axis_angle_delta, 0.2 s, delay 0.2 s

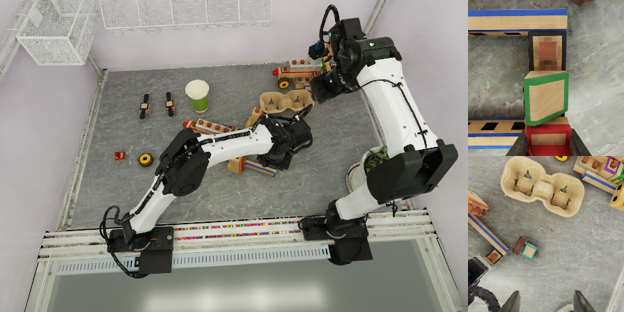R 335 -264 265, 41 4 -91, 36 -93 11, 45. L 223 -137 59, 22 -11 -97, -42 -91 1, 31. Camera -163 7 844, 47 -1 -88, -6 -100 -2

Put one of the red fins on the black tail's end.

right position: 0.0 0.0 0.0; gripper: 4.5
left position: -0.1 -0.3 0.0; rotation: 0.20 -0.95 -0.23 1.0; gripper: 0.0
